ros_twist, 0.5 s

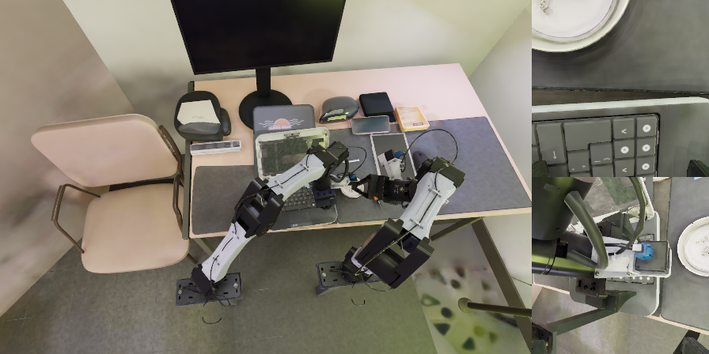R 203 -278 201, 43 57 -70, 3 -79 -62, 92. L 260 -189 44, -11 -20 -97, -99 0 11, 92. Camera -113 38 968, 46 -3 -89, -11 -99 -2

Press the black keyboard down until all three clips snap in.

right_twist: {linear: {x: 0.000, y: 0.000, z: 0.001}, angular: {x: 0.00, y: 0.00, z: 0.00}}
right_gripper: {position: 0.092}
left_twist: {linear: {x: -0.117, y: 0.155, z: 0.080}, angular: {x: -0.16, y: -0.12, z: 0.00}}
left_gripper: {position: 0.092}
